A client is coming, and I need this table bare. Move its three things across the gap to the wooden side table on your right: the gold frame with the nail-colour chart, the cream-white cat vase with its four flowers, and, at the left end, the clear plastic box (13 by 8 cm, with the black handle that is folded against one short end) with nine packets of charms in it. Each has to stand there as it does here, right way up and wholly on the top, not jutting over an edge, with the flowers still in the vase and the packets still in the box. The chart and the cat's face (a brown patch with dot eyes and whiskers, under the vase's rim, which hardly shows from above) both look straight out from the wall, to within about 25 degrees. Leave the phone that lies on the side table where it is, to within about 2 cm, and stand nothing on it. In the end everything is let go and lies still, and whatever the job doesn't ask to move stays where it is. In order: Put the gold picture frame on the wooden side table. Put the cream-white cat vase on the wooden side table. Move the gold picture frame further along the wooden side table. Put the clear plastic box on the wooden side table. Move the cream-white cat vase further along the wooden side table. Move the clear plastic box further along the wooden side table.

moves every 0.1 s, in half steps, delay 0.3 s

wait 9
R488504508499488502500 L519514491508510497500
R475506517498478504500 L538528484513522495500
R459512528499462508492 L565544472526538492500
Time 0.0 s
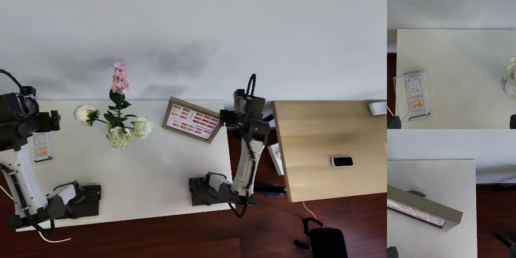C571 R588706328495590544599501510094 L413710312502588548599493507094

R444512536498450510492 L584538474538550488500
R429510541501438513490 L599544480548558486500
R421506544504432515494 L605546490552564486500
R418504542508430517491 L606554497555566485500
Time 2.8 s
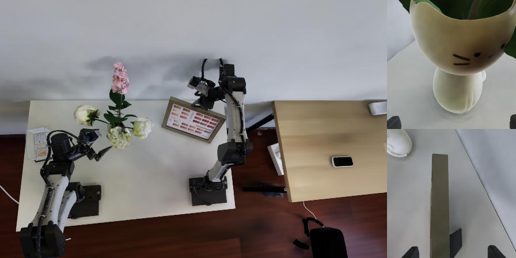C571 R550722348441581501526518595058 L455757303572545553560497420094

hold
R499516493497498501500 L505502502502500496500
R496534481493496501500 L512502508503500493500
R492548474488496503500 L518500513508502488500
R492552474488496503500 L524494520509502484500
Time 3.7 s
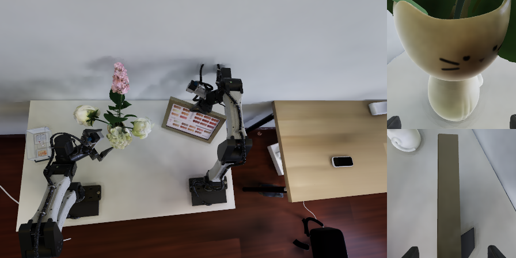C571 R549730345440580492525528593058 L459759304576540552557498418094

R495496498506498501500 L526472540520498480500
R495496496506498501500 L527470538520496480500
R495496496506498501500 L524470539520496480500
R497496497 L521470540519494482500
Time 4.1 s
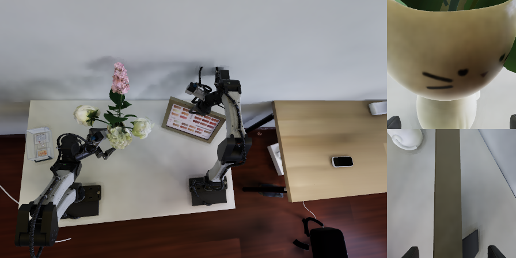C571 R549733344439579490524530592058 L464761306580532550555495416094

R497494497 L516470542521492483500
R497492497 L513470539520490485500
R499490497 L509472535516490488500
R499494497 L506474531514488489500
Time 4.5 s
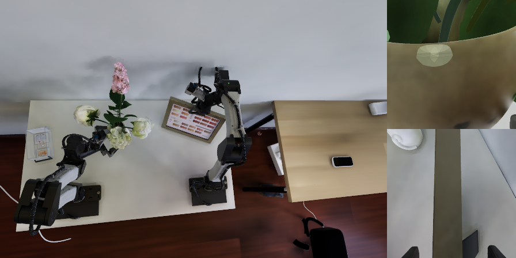C571 R549733344439579490523530592058 L470761309584523549551494414094

L500478529510488491500
L499486528508488492500
L496488524505488494495
L495490522502490495495
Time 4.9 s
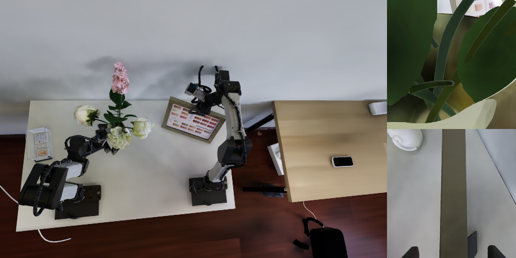C571 R548732344439579492523528593058 L473759311586515549550497413094

L493492521502490496491
L491494520501490498491
L492496518501490498491
L492498518499490497491
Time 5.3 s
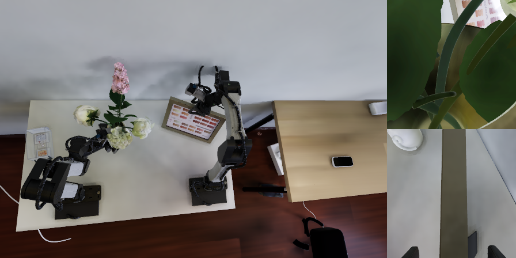C571 R548732343439579492523528593058 L473758312586512550550498414088

L492498518498492499494
L493498515498494499500
L495496511
L499498508
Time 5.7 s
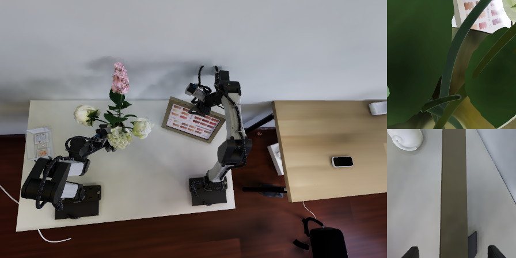C571 R548732343439579492523528593058 L473757313585512551552498414075

L500500504
R502502501498502499460 L501500503500500500495
R500502500498502499460 L500502500500500500495
R500502500498500499460 L500504500500500500491
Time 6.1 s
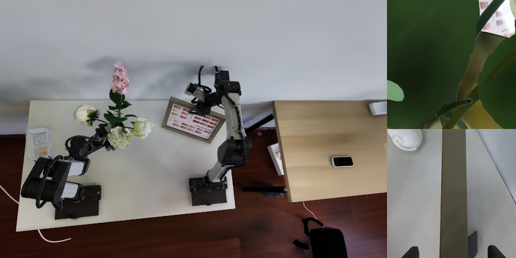C571 R548732343439579492523528593058 L473757314584511553553498415074

R502502501500500500479 L501504498500500500491
R503502503503500499480 L501500498500500500491
R503504508505498498480 L500496500502500501491
R503504508505498498481 L500496500502500501491
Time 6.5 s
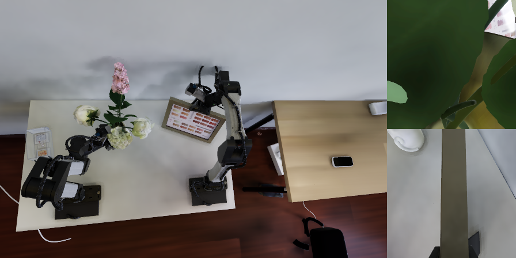C571 R548732342438578490523531592020 L473758314584512553553497416063

R503504508 L501496498502500501491
R504504506 L502494496501502498491
R503504508 L502494496501502498491
R504504506 L502494496501502498495
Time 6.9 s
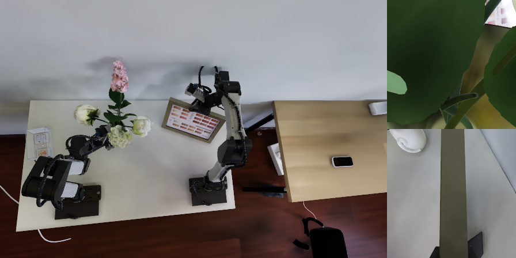C571 R548731342438578490523531592020 L472758315583512554555498416055

R504504506 L502496496501502498495
R504496506 L502486496501502498495
R504488506 L502478496501502498506
R504476506 L502466496
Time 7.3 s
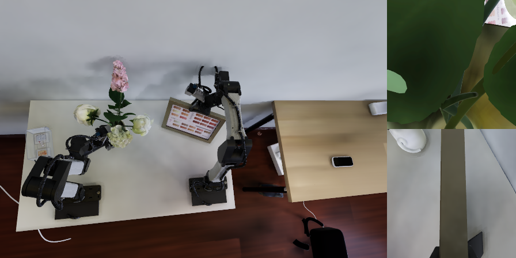C571 R548731342438578490523531592020 L472758315583512554555498416055

R504464506 L503454499
R504464506 L504456502509502500500
R500472504 L505456509513502499500
R495478491489504504490 L505460513516502498500
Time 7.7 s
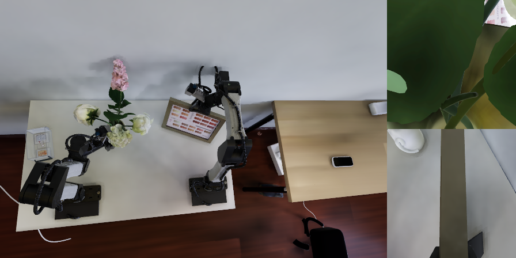C571 R548731343438578490523530593019 L472758314583515554555494417055

R493480486484508506490 L503456517521502498500
R491478485484508506490 L503456517521502496500
R491478485484508506490 L504456515521502496500
R492480483484508506490 L507456514521502496500
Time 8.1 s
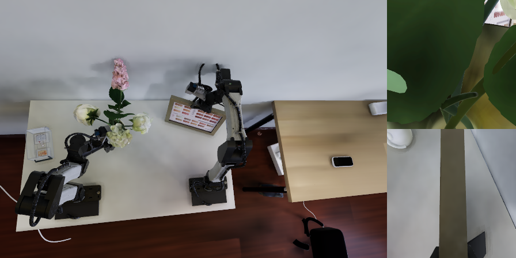C571 R549730345441581495521521596019 L472757312583518553555490417055

R493484477484506506490 L506460511521502498500
R493490477484504506490 L503466508519502497500
R494492480486504507490 L500472504516502498500
R492494488490502507490 L502478501513502499500
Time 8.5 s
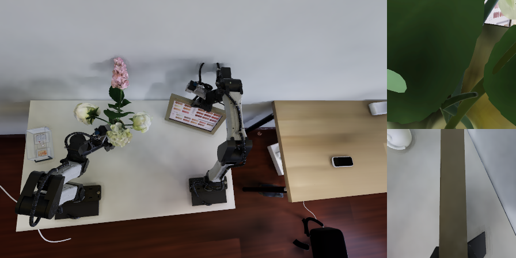C571 R549728346441581496522521595019 L472756313583517553555492417055

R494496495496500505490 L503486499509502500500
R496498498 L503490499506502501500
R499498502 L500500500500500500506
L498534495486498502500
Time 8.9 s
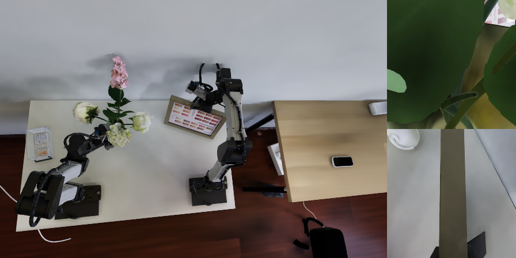C571 R549727344440579492523528593019 L472753314583513554555496416053

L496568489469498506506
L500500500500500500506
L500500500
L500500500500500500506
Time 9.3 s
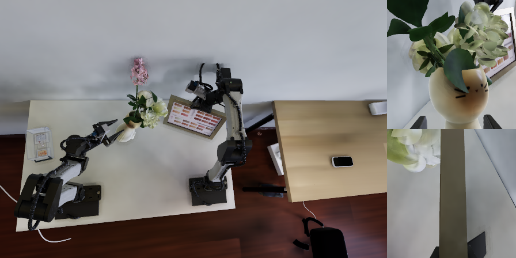C571 R548727344439579491523528593019 L473743316584502554554508416048

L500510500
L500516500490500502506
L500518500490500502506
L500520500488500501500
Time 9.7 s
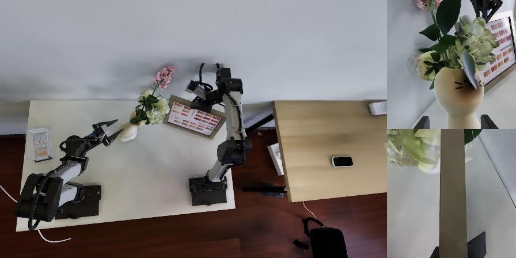C571 R548727344439579491523528593019 L473741316584499554553511416043

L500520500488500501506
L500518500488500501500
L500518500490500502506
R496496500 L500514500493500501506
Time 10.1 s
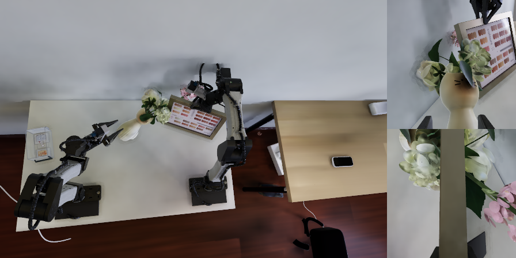C571 R548727344439579491523528593019 L473741316584499553553512416038

R497496503 L500508500
R497496503 L500504500498500499506
R497496503
R498496504 L500502500498500499506
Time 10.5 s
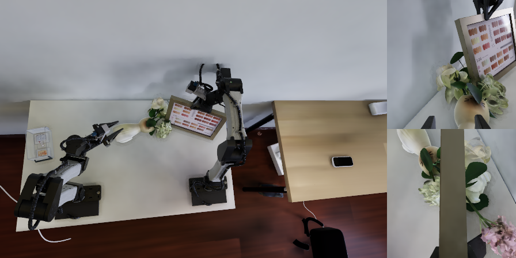C571 R549727343440579490523529593019 L473743316584501553553509416033

R498498504 L500502500498500499506
hold
L500502500500500500506
hold
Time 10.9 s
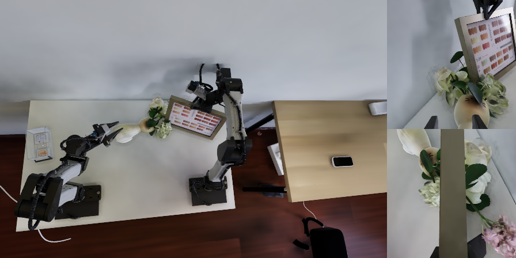C571 R549727343439579491523529593019 L473743316584501553553509416028

L500500500500500500506
L500500500500500500506
hold
L500498500500500500506
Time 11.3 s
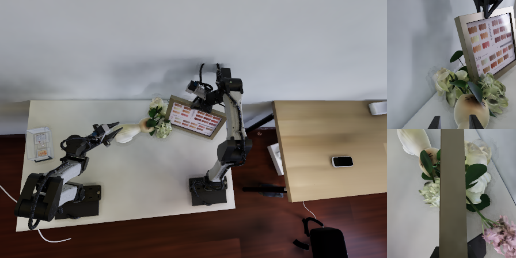C571 R549727343439579491523529593019 L473743316584502553553508416024

hold
L500498500500500500506
L500498500500500500506
hold
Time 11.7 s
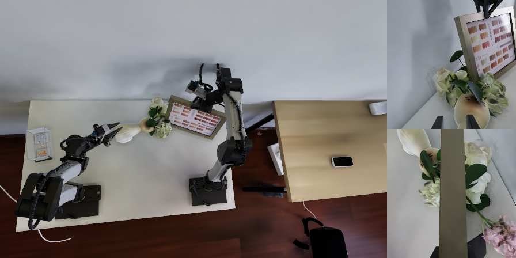C571 R548727343439579491523529593019 L473743316584502553553508416019

L500498500500500500506
hold
L500498500500500500506
L500496500500500500506
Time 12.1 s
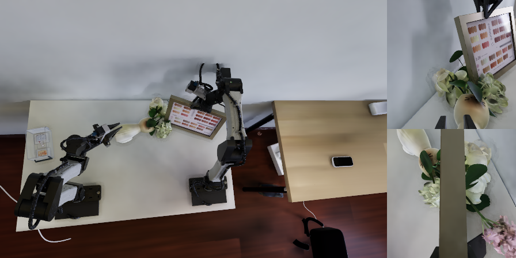C571 R548727344439579491523528593019 L473743316584502553553508416014

hold
L500496500503500499506
hold
L500498500503500499506
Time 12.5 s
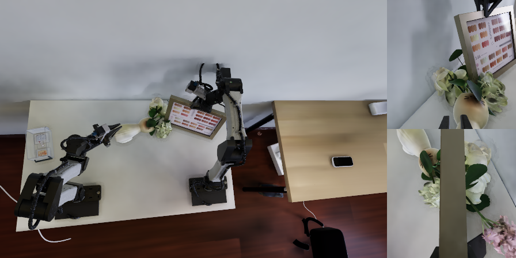C571 R548727344439579491523528593019 L473744316584502553553507416009

L499498502503500499506
hold
L502498501503500499506
L502498501
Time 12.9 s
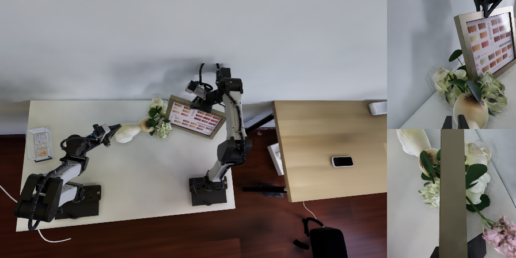C571 R548727344439579491523528593019 L473744316584502553553508416004

L500498500500500500506
L497498501500498500506
hold
R511498490500506500490
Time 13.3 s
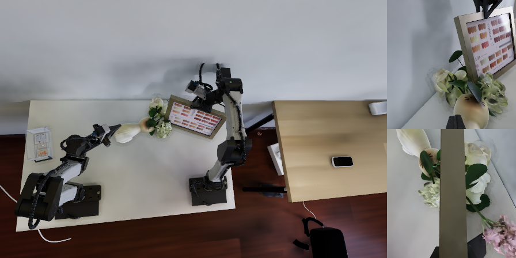C571 R548727344439579491523528593019 L473743316585502553553508416000

R523496482500512500490
R536496472498518499490
R546492461498522499490
R550488457498524499490
R549488454498524499490
R544490452496524498490 L502502501497500503514
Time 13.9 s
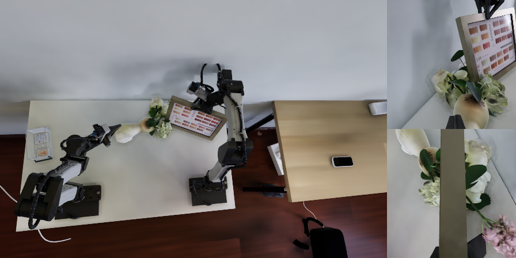C571 R550727342439579493525528593019 L473743316585501553553508416000

R542492449496524500490 L504502502495500506506
R541496446494524499490 L505500502493500510500
R541496446493524501490 L508498508492502514500
R538498445493524501490 L510498511489502519513
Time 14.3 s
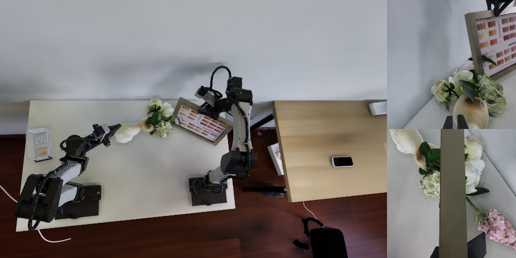C571 R558725337438579502535526590019 L473743316585501553553508416006

R536498444491524500490 L512504512485502524513
R532500442491524500490 L514508508481502527517
R531500440490524502490 L514514508478500530510
R539502456488528501490 L514520508476500535516
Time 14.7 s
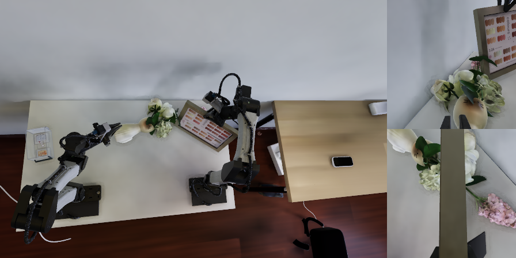C571 R565724331439579509545525586019 L474740316585506552552509415011

R547500473488532503490 L512522508475500537511
R558500487488538503490 L513522506473500541519
R567498493488544503490 L512524503472502544514
R573494493489548504490 L514528504470502548523
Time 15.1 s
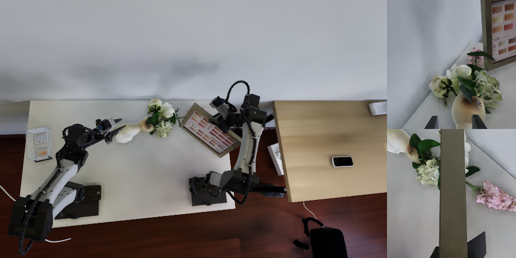C571 R571722327441579518555523580019 L477737317584519550549509413031

R577492495492550503490 L514536504466504553516
R579492496495550502490 L514548502461504557526
R580490496496550500490 L511550500460504561519
R577490495498550499490 L510552498458504565522
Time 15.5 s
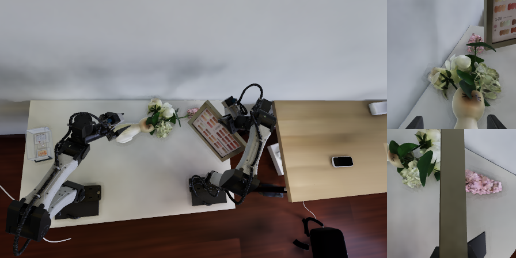C571 R583722327444578527570527566019 L480734319580538546547509412059

R576490492498550499490 L509554495456504568513
R572490491499552497490 L508566492455506572507
R567494488496552498490 L504574491455506572500
R561498486496552498490 L497586488456506570500
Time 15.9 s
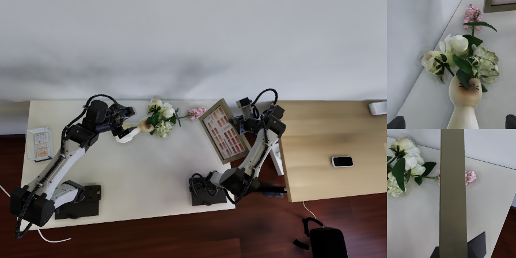C571 R596722328451578539584529546019 L485735322568563537543506410089

R561504481494554499490 L492590483457506566500
R560512479492554499490 L488586482463506558500
R560518479492554499490 L487576481468506552500
R554522482493548497490 L487562481475506541500
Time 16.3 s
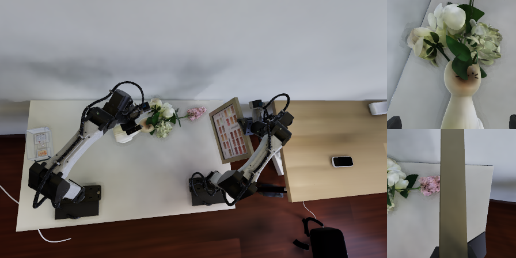C571 R606719326461577551592529526019 L489741324547586521540501408093

R550522485493544497490 L486550483478506534500
R540518489495532496490 L485536485484504526500
R530512492496522494490 L485526485487504518500
R524510491497516492490 L487522485489504515500
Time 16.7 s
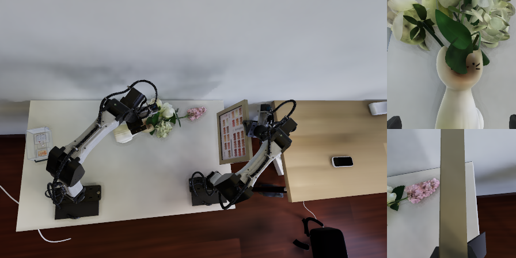C571 R612720324471577557595531505019 L490750324529595510538498408093

R519510491497512492490 L490518487491504511500
R517510490497510492490 L492518488491504511500
R516510489496510494490 L494518489491504509500
R515508491496508494490 L496518489491504509500
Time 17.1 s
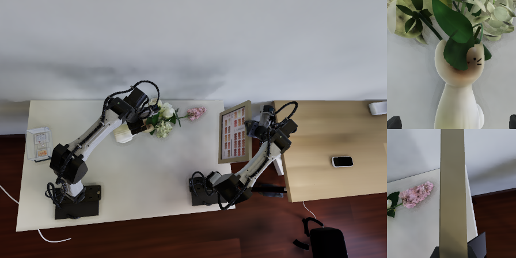C571 R615721324475578558595532498019 L489751323524597508538498408093

R511504496498506495490 L495514491495504506500
R507502499 L497506497
hold
hold
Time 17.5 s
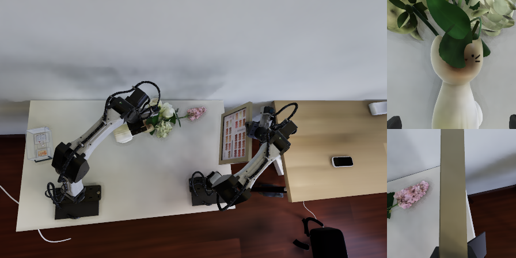C571 R616722323479579558595530494019 L489753322521598504538496407093

hold
hold
hold
L500516500497498507500
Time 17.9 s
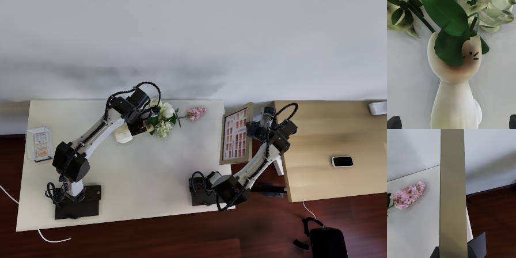C571 R617722323481579558596528493019 L488754322520598503536496407093

L498532499493498515500
L497552497490500522500
L494566493487498529500
L490572493489498530500
L489574495489496530500
L487572494491494525500
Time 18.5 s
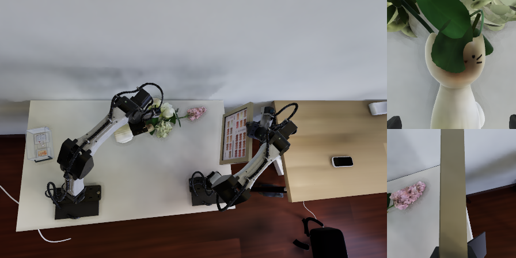C571 R617722323481579558596528493019 L489758322513599500535495407093

L486570496495494517500
L488558497498494510500
L492552499500494504500
L496548500501494503500
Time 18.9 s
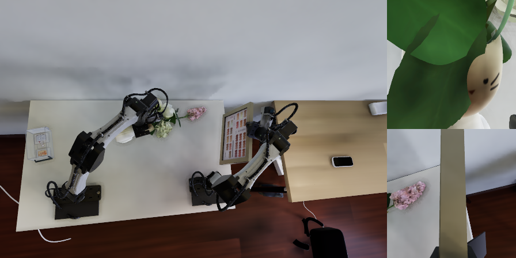C571 R617722323481579558596528493019 L489770321500600494535495406093

L497546501501494503500
L497536501501494503500
L498528499
L496522498
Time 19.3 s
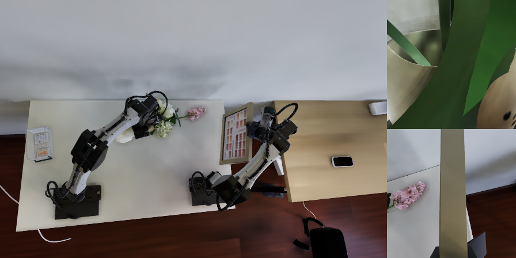C571 R617722323481579558596528493019 L488775321497600493535495407093

L497520497
L495520496
L495520496
L495516496499496502495
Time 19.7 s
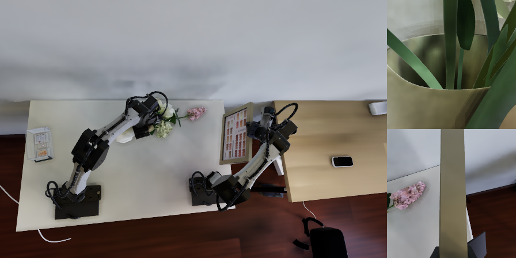C571 R617722323481579558596528493019 L488777322497600494535496407093

L499510497500498500495
L500504500500498500491
L502500501500500500491
L500498500500500500494
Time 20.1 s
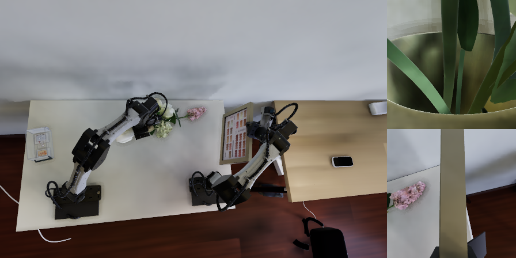C571 R617722323481579558596528493019 L487779321496600493537495407090

hold
hold
hold
hold
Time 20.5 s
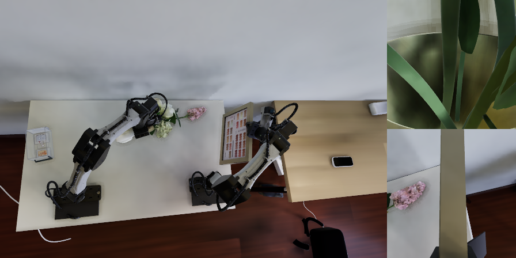C571 R617722323481579558596528493019 L487779321496600493538495407080

L500498500500500500495
L500498500500500500495
L500498500500500500491
L500498500500500500491
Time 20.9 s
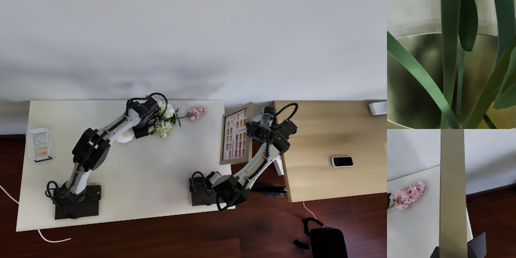C571 R617722323481579558596528493019 L487779321496600493538495407079

L500498500500500500491
L500498500500500500491
L500498500500500500491
L500498500500500500491
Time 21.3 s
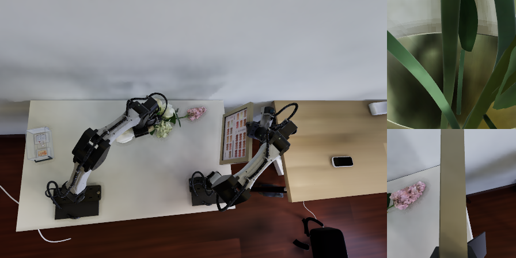C571 R617722323481579558596528493019 L487779321496600493538495407067

L500498500500500500491
L502498501501500498491
L504498502501500498491
L504498502501500498495
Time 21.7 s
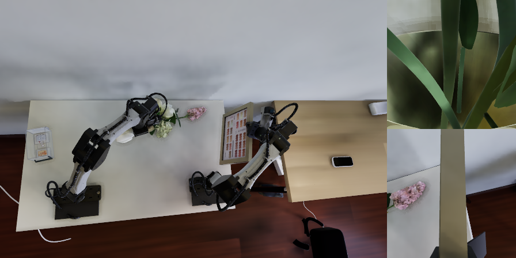C571 R617722323481579558596528493019 L487779321495600493538496407056

L504500502501500498495
L504500502501500498495
L504500502501500498506
L504500502
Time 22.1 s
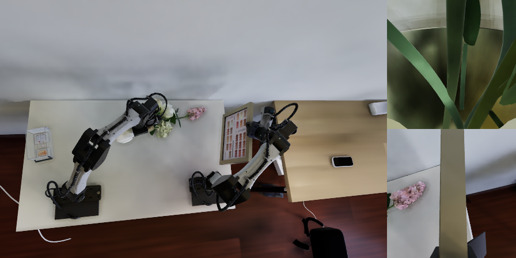C571 R617722323481579558596528493019 L487779321495600494538496407055

L504500502
L504500502
L504500502
L504500502
hold
L506488501503502493500
L509478500504502486500
L516464498509502475500
L521450498512504464500
L529434498516504455500
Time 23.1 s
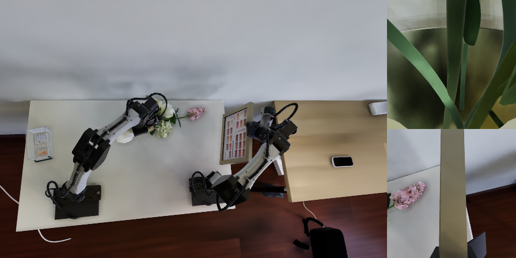C571 R617722323481579558596528493019 L487779321495600494538496407055

L537422501516504448500
L539412506520502445500
L536408512523502444500
L535404515524502445500
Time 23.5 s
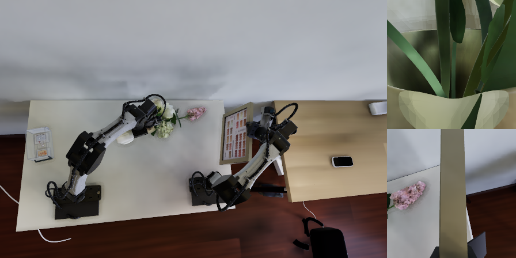C571 R617722323481579558596528493019 L489777319509600498536495407055

L537402516527502444500
L538400517528500442500
L541398521530500439500
L544392524530498437500
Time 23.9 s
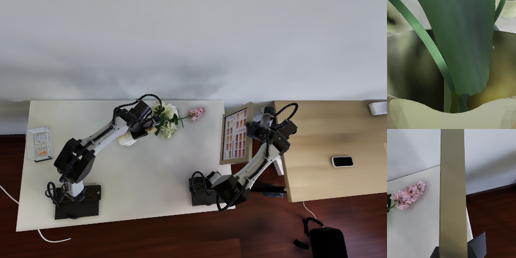C571 R617722323481579558596528493019 L492772317526597502535493407055

L547388527534496434500
L548384530536494435500
L549382533536492433506
L550382535537492436500
